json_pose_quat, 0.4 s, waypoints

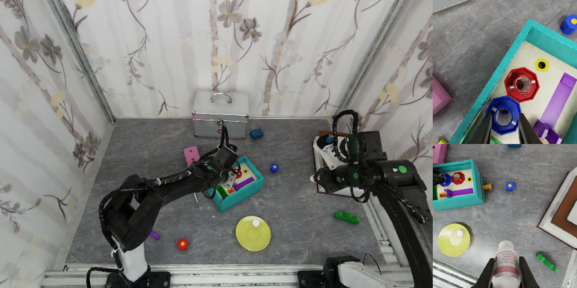R 241 -259 263, 49 19 -85, 36 -93 0, 28. L 350 17 98, 51 -27 -81, -48 -88 -1, 31. Camera -127 59 881, 63 -1 -78, -1 -100 0
{"right": {"position": [0.241, -0.259, 0.263], "rotation": [0.050, -0.947, -0.175, -0.266], "gripper": 0.028}, "left": {"position": [0.350, 0.017, 0.098], "rotation": [0.072, 0.922, -0.236, 0.297], "gripper": 0.031}}

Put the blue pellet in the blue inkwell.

{"right": {"position": [0.240, -0.178, 0.199], "rotation": [0.052, -0.917, -0.362, -0.157], "gripper": 0.000}, "left": {"position": [0.314, 0.066, 0.159], "rotation": [0.106, 0.937, -0.201, 0.263], "gripper": 0.030}}
